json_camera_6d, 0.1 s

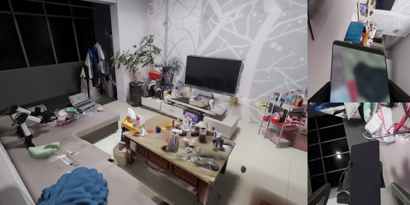R -1555 205 2449, -33 -25 91, -13 97 21, 93. L -1606 196 2529, 97 16 19, 20 -95 -23, 81. Camera 1367, 0 -92 -39
{"right": {"position": [-1.555, 0.205, 2.449], "rotation": [0.934, 0.044, 0.354, -0.127, 0.968, 0.215], "gripper": 0.093}, "left": {"position": [-1.606, 0.196, 2.529], "rotation": [-0.141, -0.262, 0.955, 0.199, -0.952, -0.232], "gripper": 0.081}}

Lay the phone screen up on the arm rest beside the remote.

{"right": {"position": [-1.516, 0.232, 2.418], "rotation": [0.988, -0.004, 0.154, -0.022, 0.985, 0.169], "gripper": 0.094}, "left": {"position": [-1.646, 0.160, 2.553], "rotation": [-0.218, -0.461, 0.860, 0.290, -0.873, -0.394], "gripper": 0.040}}
